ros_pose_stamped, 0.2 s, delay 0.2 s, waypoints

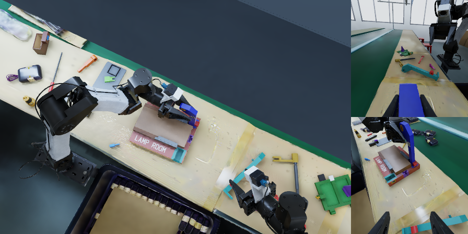R 203 -166 190, 40 77 -51, 86 -51 -9, 55. L 320 53 159, -3 -100 -3, -100 3 8, 31. Camera 64 -26 1053, 24 12 -96, 45 -89 0
right_pose: {position: {x: 0.2030, y: -0.1662, z: 0.1900}, orientation: {x: -0.765, y: -0.410, z: -0.410, w: 0.280}}
right_gripper: {position: 0.0552}
left_pose: {position: {x: 0.3200, y: 0.0527, z: 0.1585}, orientation: {x: 0.518, y: -0.495, z: 0.466, w: 0.519}}
left_gripper: {position: 0.0306}

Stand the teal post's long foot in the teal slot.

right_pose: {position: {x: 0.2119, y: -0.1761, z: 0.1605}, orientation: {x: -0.919, y: -0.205, z: -0.274, w: 0.194}}
right_gripper: {position: 0.0442}
left_pose: {position: {x: 0.3283, y: 0.0815, z: 0.1738}, orientation: {x: 0.508, y: -0.491, z: 0.505, w: 0.496}}
left_gripper: {position: 0.0313}
